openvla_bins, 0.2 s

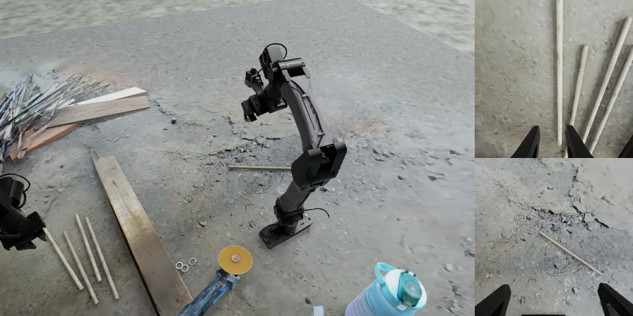R 70 -151 884, -26 27 93, 85 -39 35, 92. L -617 259 818, -4 64 77, 70 -53 48, 28. Camera 902, 0 -67 -74

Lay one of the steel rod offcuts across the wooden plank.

128 128 128 128 128 128 255 129 129 133 127 129 127 78
